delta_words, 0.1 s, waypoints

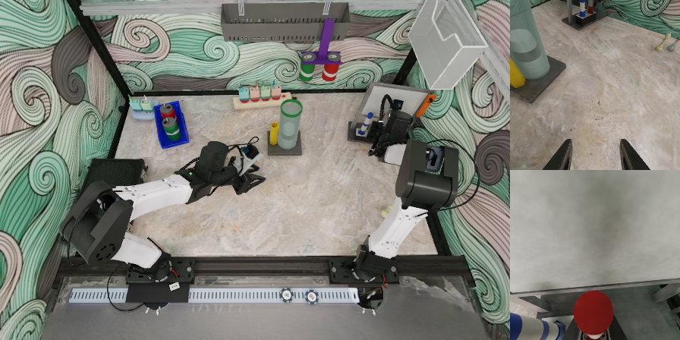R 443 779 644, 23 47 85, 96 4 -28, 17. L -3 743 420, 81 50 32, 42 -11 -90, 42. Camera 876, -2 86 51, 100 2 0

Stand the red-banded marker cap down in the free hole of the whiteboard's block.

R down 1 tipaway 0 close 17 L right 0 tipaway 0 open 1
